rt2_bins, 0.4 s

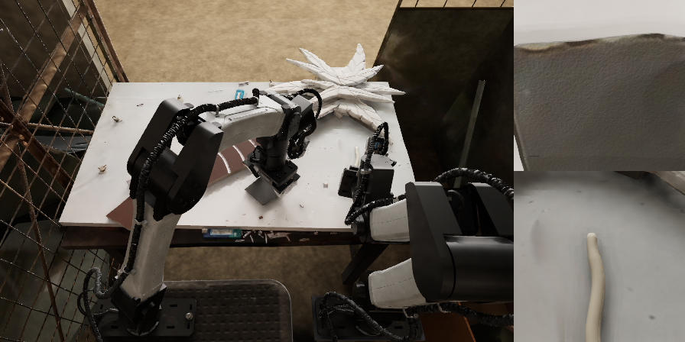R 322 -252 36, 83 -17 -53, -22 -98 -3, 28. L 299 -33 20, -2 4 -100, -71 -70 -1, 73. Camera -117 -8 705, 55 1 -84, 0 -100 -1

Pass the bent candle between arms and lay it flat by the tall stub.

0 128 128 128 127 128 128 179 128 127 138 118 123 121 22
